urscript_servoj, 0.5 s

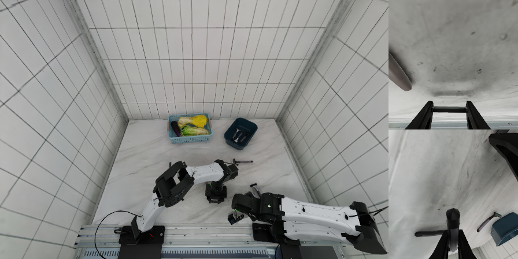R joints 77 56 35 -60 25 -53, 117 -176 85, 44 1 -90, 75 54 38, 12. L joints -61 126 92 -66 14 -52, 144 -37 20, -30 4 -95, -13 -99 0, 38. Camera -118 61 892, 65 0 -76, 0 -100 -1
servoj([1.3498, 0.9831, 0.6115, -1.0404, 0.4308, -0.9319]) # right
rq_move(222) # right
servoj([-1.0616, 2.1951, 1.6006, -1.1555, 0.2396, -0.9128]) # left
rq_move(151) # left

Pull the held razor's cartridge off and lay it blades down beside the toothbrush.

servoj([1.3498, 0.9831, 0.6115, -1.0390, 0.4290, -0.9345]) # right
rq_move(255) # right
servoj([-1.0721, 2.2058, 1.5970, -1.1576, 0.2669, -0.9299]) # left
rq_move(255) # left
